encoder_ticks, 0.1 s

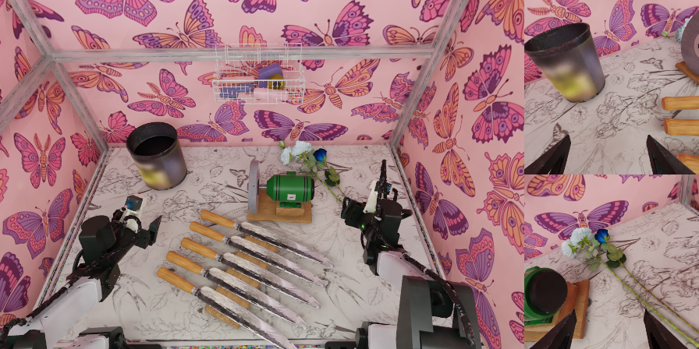R joints -8 76 26 25 -12 18, 377 -326 134, 91 8 -41, -9 -92 -37, 62. L joints 2 62 19 21 16 18, 337 271 152, 90 -25 -36, -33 -93 -19, 73. Camera -119 -51 882, 63 0 -77, -1 -100 -1
1952,2912,2343,2338,1907,2256,62,2073,2752,2265,2290,2230,2254,73

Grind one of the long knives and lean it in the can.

1900,2885,2369,2342,1758,2491,62,2059,2608,2266,2048,2357,2484,72
